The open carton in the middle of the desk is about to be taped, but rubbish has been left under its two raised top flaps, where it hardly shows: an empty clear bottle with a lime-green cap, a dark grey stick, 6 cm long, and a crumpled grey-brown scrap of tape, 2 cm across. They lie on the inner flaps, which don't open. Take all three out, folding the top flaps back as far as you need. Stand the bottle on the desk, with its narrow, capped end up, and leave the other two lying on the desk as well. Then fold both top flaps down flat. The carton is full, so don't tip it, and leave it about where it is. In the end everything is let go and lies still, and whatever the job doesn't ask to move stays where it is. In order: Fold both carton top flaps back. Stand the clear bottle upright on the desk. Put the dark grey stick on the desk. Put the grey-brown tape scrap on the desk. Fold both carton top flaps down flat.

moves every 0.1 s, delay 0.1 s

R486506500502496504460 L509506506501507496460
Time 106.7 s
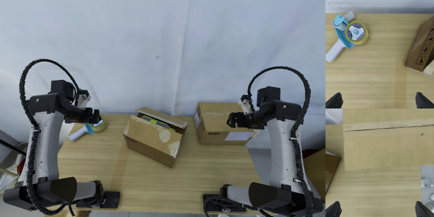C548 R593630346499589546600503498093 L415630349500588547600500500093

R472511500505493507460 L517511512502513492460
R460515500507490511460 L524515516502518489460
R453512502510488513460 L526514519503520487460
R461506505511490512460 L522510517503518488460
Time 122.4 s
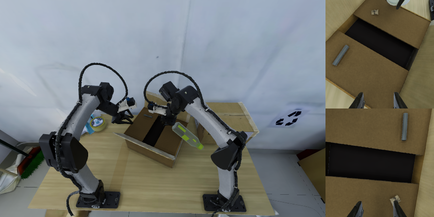C548 R507643356472594520526488596039 L465642359570571504512495401039

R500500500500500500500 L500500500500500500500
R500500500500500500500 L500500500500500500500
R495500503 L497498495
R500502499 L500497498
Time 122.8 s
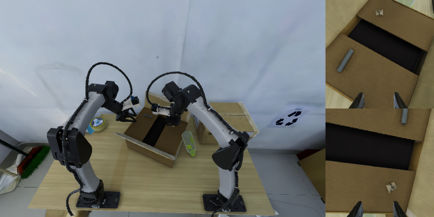C548 R512644356479596520524485596039 L468644363569572504511495401039

R500501498 L500497498
L501497498
R500501499 L501498497
L501498497
L500498498
L500498498
L500498498
L500498498
L500498498
L500498498
hold
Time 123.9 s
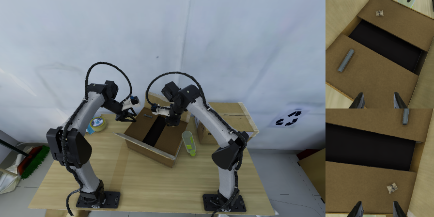C548 R512644356478596519524486596039 L468643363569572504511496401039

hold
hold
hold
R513500493501500505540
R526501487502500510540
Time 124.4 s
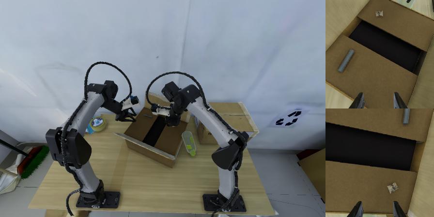C548 R512644355478596518523487596048 L468643362569572504511496401039

R537497481504501515527
R537483485509501520507
R529479488512500522500
R525485488511498521500
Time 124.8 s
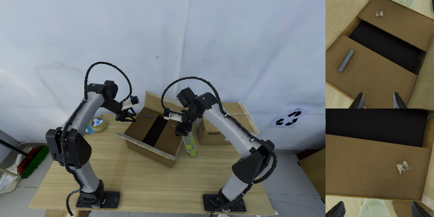C548 R526647348470594517528492596083 L468643362569572504511496401039

R526493487509497520500
R526494487508497519500
R526497485508497520500
R525499483509496522500
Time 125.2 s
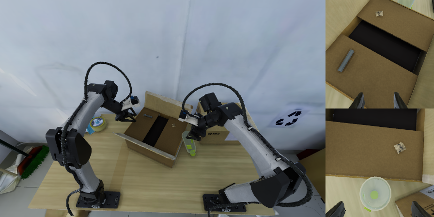C548 R538646344455586522533493594084 L468643362569572504511496401039

R518501485508496519500
R514508487509495520500
R512514489510495522500
R507513490508495518500
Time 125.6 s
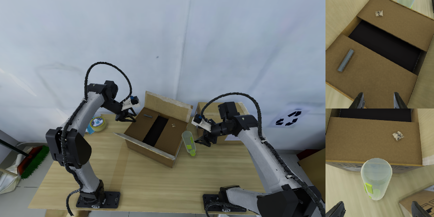C548 R548650340440576526536496593084 L468643362569572504511496401039

R504516494510496518500
R498519497512495519500
R499522496510496518500
R499523499510497517500
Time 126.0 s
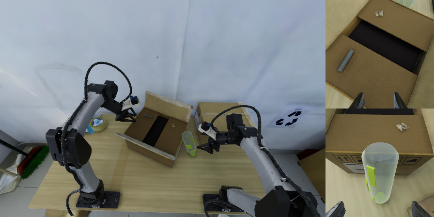C548 R552659337428564527536501593084 L468643362569572504511496401039

R496519503511497515500
R495522502510498514500
R496519503509498513500
R497511503508498510500
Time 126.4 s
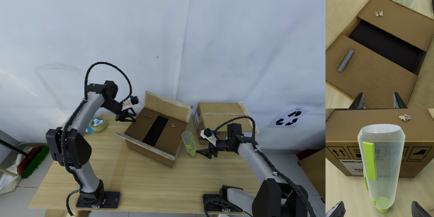C548 R552669336420553529536503593084 L468643362569572504511496401039

R498507503508499508500
R498506502507499507500
R498507499505499507500
R498507499504499507500
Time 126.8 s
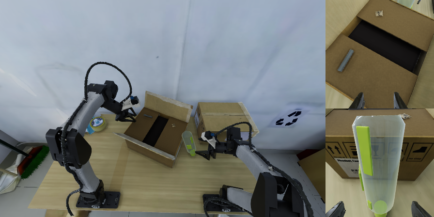C548 R552673338417546531535502594084 L468643362569572504511496401039

R498507498504499506500
R498507497504499506500
R498508497503499505500
R498505497503500505500
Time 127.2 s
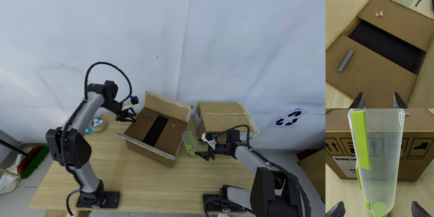C548 R552675338415542531535502594084 L468643362569572504511496401039

R498502497502500504500
R498500497502500503500
R498499497
R498500496
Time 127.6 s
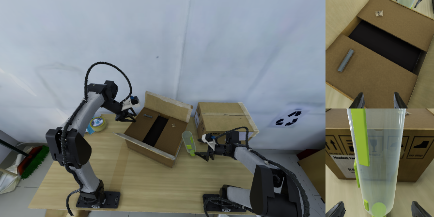C548 R552676338414540532535500594084 L468643362569572504511496401039

R498500495
R498500496
R499498498
R500498499
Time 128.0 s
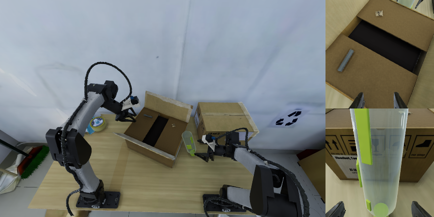C548 R551677337414539532535501594084 L468643362569572504511496401039

hold
hold
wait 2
R494504502501499503500
R489506504503500506500
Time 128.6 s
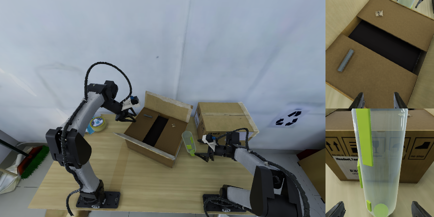C548 R551676337413538532535501594084 L468643362569572504511496401039

R485508507504500509500
R484507510505500510500
R489500513506500508500
R491496515507500507500
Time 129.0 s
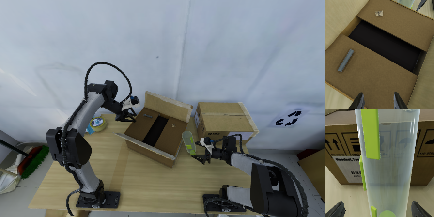C548 R547681336411531532535505593084 L468643362569572504511496401039

R492494515508500506500
R492497512506500505500
R492498510506501505500
R493497511507501504500
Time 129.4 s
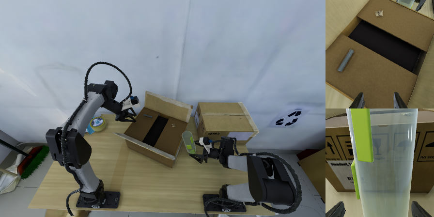C548 R545682338409524533535505593084 L468643362569572504511496401039

R494497510506501504500
R495495511506501503500
R495495511507500503500
R495495509506500502500
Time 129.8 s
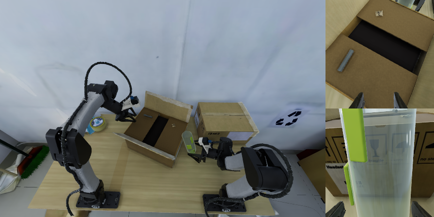C548 R543683340408520534536505593084 L468643362569572504511496401039

R497496506505500501500
R498495505504501500500
R499497504503501499500
R499499503502501499460
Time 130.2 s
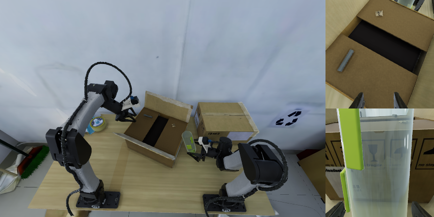C548 R542682341407516534535503594084 L468643362569572504511496401039

R499500503502501499460
R499500503501501499473
R500501503501501499486
R501502503500501499486
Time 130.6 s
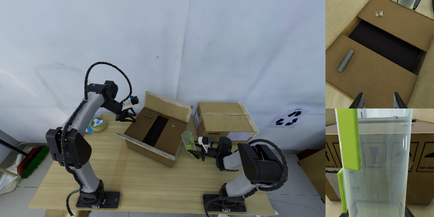C548 R542681341407516534535501594053 L468643362569572504511496401039

R501501503500501499486
R501501503
R500501502
hold
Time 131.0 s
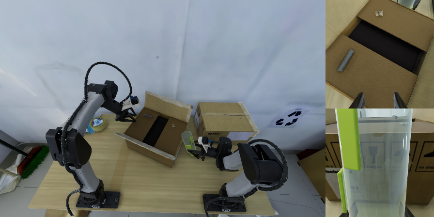C548 R542682341408516535535501594053 L468643362569572504511496401039

hold
hold
R505487499500501499490 L505503508500501501500
R510475497 L511506515501502502500
